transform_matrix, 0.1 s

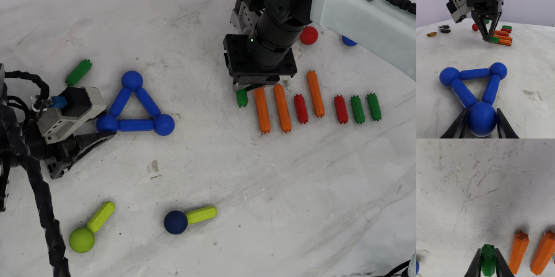R 358 -96 34, -7 1 -100, 2 -100 -2, 16. L 293 123 24, 31 -92 -24, -95 -33 2, 33. Camera 3 201 728, 34 -30 -89, -11 -95 27
right matrix: 0.997 0.024 -0.070 0.358 0.025 -1.000 0.014 -0.096 -0.070 -0.016 -0.997 0.034; gripper: 0.016
left matrix: 0.093 -0.945 0.313 0.293 -0.218 -0.326 -0.920 0.123 0.972 0.017 -0.236 0.024; gripper: 0.033

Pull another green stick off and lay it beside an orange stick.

right matrix: 0.988 0.003 -0.157 0.342 0.000 -1.000 -0.017 -0.103 -0.157 0.016 -0.987 0.026; gripper: 0.000
left matrix: 0.092 -0.934 0.346 0.301 -0.231 -0.358 -0.905 0.126 0.969 0.003 -0.248 0.024; gripper: 0.000
